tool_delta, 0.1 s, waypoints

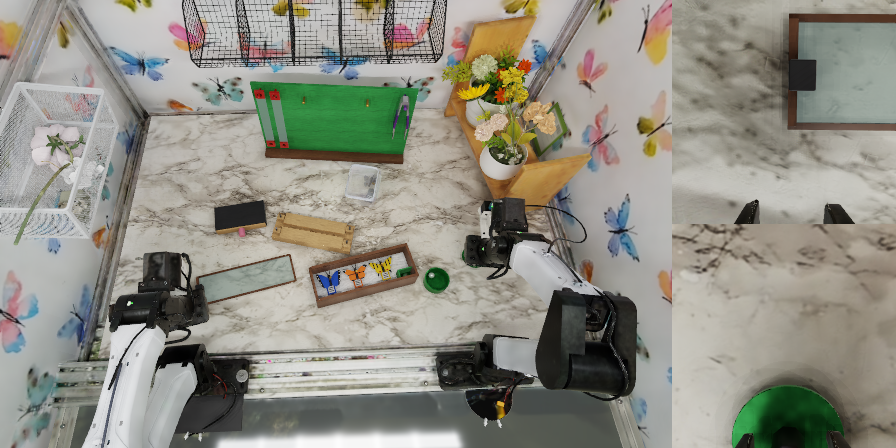R 341 876 366, 3 94 34, 100 0 -9, 38. L -314 835 216, -7 97 25, 97 0 26, 33. Camera 901, 0 89 45, 100 0 0

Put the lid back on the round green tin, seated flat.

R499499500500500499470 L500500500500499500501
